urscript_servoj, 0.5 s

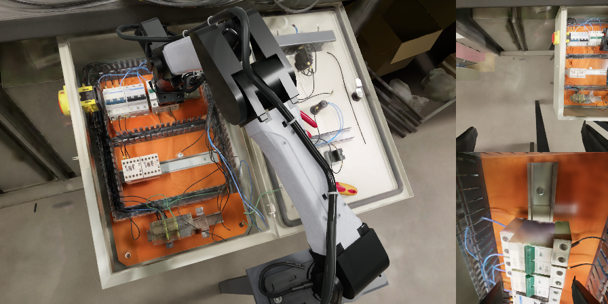R joints 17 163 111 -19 8 106, 539 -94 -172, 37 -3 -93, -93 1 -37, 59. L joints 12 78 99 -84 6 12, 278 275 319, 47 1 -88, -2 -100 -2, 92. Camera 56 1 549, 34 -25 -91, -30 -94 15
servoj([0.2900, 2.8423, 1.9377, -0.3242, 0.1394, 1.8515]) # right
rq_move(91) # right
servoj([0.2113, 1.3567, 1.7258, -1.4627, 0.0974, 0.2157]) # left
rq_move(0) # left

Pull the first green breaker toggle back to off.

servoj([0.2932, 2.9251, 1.9630, -0.2681, 0.1383, 1.8630]) # right
rq_move(89) # right
